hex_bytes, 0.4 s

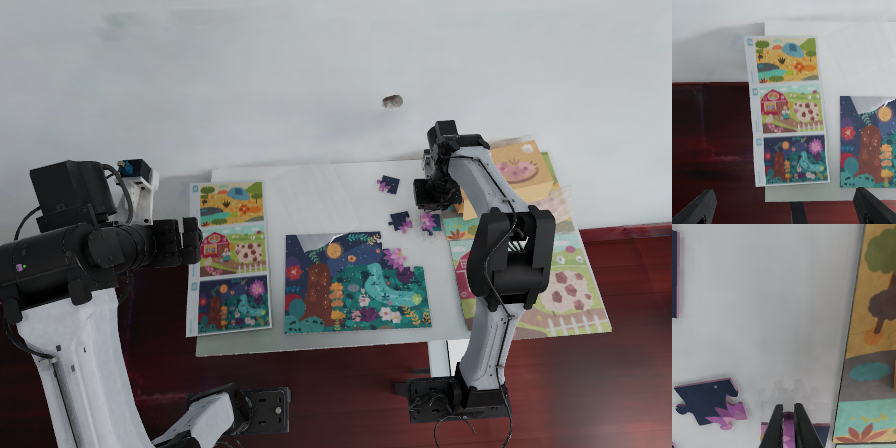R 229 792 387, -1 100 1, 100 1 2, 9. L -269 533 206, -2 89 45, 100 -1 6, 95. Camera 828, 0 92 40, 100 0 0

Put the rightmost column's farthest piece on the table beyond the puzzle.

8397FA8147FF7F17F8FFF800800800800800800000
